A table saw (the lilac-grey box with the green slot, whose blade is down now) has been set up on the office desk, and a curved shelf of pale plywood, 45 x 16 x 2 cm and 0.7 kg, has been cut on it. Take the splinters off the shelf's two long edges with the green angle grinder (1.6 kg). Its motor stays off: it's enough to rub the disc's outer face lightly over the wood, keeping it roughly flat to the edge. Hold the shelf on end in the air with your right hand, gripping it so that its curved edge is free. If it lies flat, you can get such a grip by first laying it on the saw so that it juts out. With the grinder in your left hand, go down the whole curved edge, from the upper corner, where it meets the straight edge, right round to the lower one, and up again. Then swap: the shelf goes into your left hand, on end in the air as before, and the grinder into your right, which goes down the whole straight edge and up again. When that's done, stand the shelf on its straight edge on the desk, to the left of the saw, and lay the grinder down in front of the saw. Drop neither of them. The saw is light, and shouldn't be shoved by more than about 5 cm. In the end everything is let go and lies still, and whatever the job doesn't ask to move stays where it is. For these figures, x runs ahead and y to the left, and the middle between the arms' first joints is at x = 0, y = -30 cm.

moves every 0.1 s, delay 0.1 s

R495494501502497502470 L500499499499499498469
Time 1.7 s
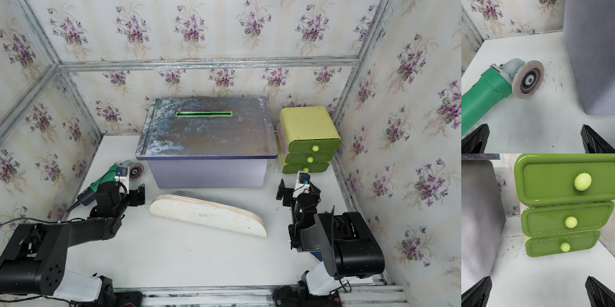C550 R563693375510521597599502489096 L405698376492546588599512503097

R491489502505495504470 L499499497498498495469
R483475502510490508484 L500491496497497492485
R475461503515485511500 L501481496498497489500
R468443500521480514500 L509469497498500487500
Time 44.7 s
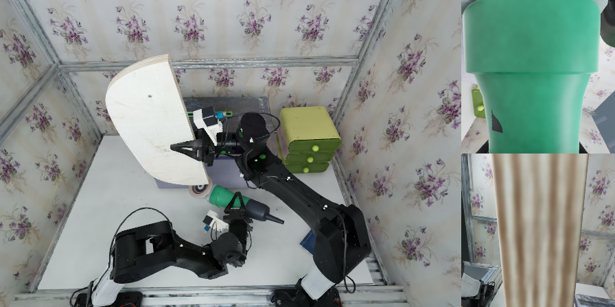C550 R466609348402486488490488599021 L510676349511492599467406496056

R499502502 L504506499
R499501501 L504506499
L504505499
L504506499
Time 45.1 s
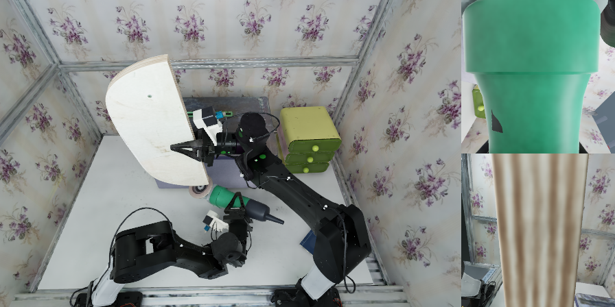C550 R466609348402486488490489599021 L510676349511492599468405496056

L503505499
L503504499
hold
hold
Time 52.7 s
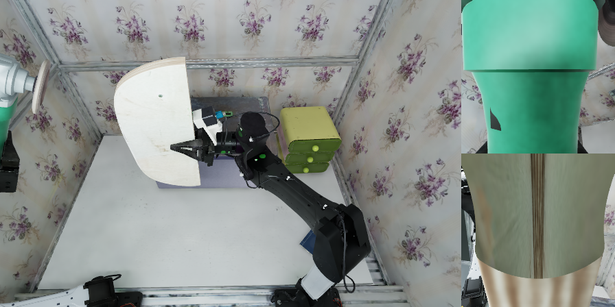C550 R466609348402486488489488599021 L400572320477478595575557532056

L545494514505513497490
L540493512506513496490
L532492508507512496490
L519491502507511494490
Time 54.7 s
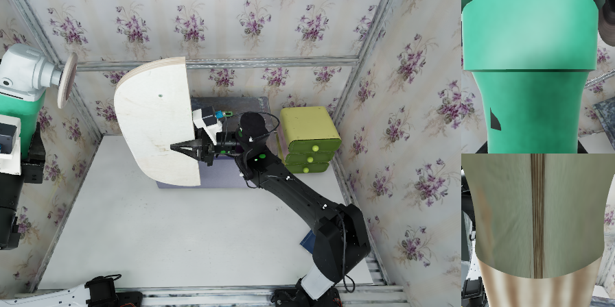C550 R466609348402486488490488599021 L411570324487474596581553525056

L502502501
L502502501
L501501500
hold
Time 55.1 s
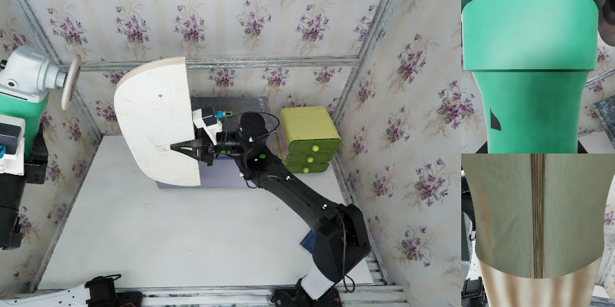C550 R466609348402486488490488599021 L412571324488474596580555525056

hold
hold
hold
R502502501 L501500500502501494490
R503503502499500499490 L501500502503500489490
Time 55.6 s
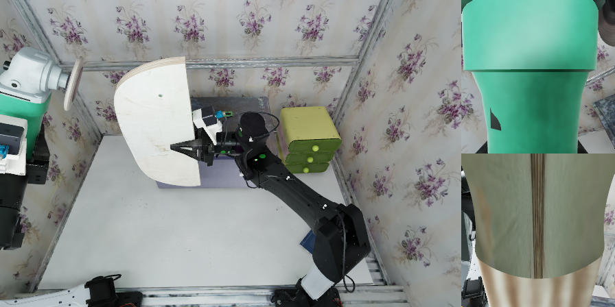C550 R466609348402486488490488599021 L412571324488475596580555525056

R507505506498501497490 L504507507504499481490
R510506509498502496490 L505511510505498473490
R516507514498503495490 L508523515506497467490
R521505515499503495490 L510532518506497464490
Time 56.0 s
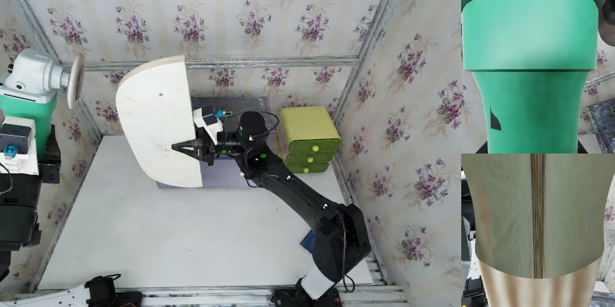C550 R467611350401488490491492599021 L415575327484474595587543526056

R522501511500502496490 L509543520505496465490
R520498506501501497490 L507549520504496466490
R517495499503499497490 L502553517504495468490
R515492495504498498490 L499554514504495469490
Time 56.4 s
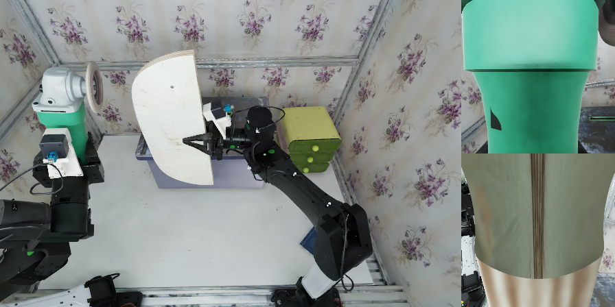C550 R472614358400492498498498600021 L423592335477477594594518528056

R512490490505497498490 L496556511504495470490
R510488488506496499490 L491554507505494470490
R506487485507496499490 L487554505505494470490
R504485482508495500490 L486554503505493470490
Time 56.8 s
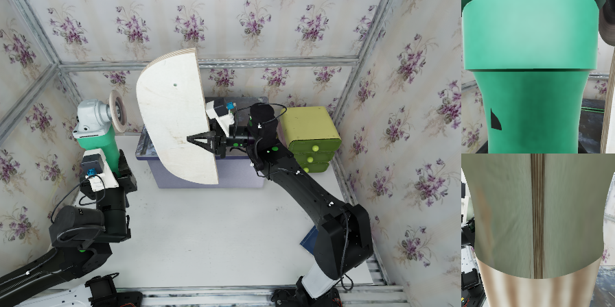C550 R474614360400495500500499600021 L428615342472482594596499528056

R500484480509495501490 L486556501505494471490
R496484477509495501490 L487558500504494472490
R491485474509494501490 L487561497503496476490
R486484471509493502490 L487561496502496479490
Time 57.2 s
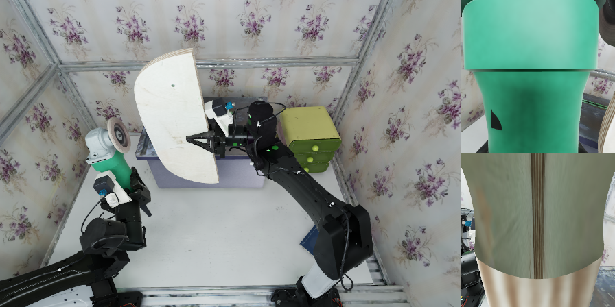C550 R473614359400496500500497600021 L429637344469486594593477527056

R485485469509492502490 L487554494500496485490
R486487470508491502490 L488547493498496490490
R491488476508493502490 L488530492498495494490
R495489481507494502490 L487519493498494497490
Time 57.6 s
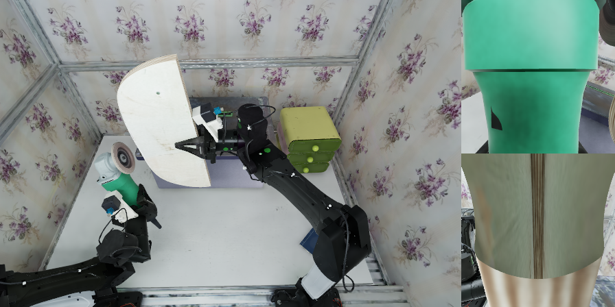C550 R467613352400497494494494600021 L428657344471491595591467525056

R499491486506495502490 L488506494498493499490
R501491489505496502490 L488500494498493500490
R503491491505497502490 L489498495498492501490
R503491491505497502490 L488499495498492502490
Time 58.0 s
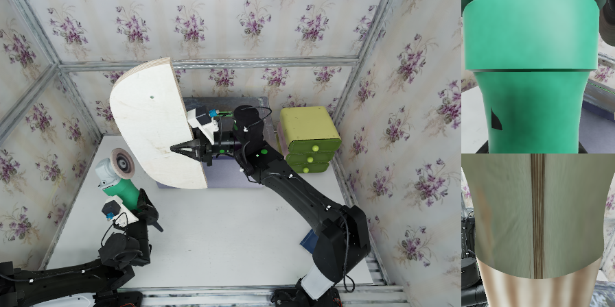C550 R465613350400496492492493599021 L428661343472492596590464524056

R503491491505496502490 L488499495498492503490
R503492490505496502490 L488500495497492503490
R503491490505496502490 L488501496496492504490
R503492491505497502490 L489503497496493504490
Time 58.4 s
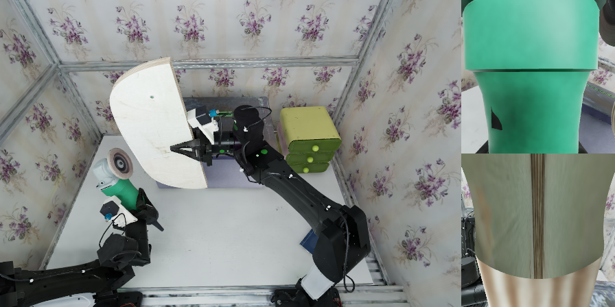C550 R465613350400496491492493599021 L427660343471491595589462524056

R502492492504497502490 L491502497497494504490
R502492494504498502490 L494502499497496503490
R502493495503499501490 L498502500498498503490
R502494497
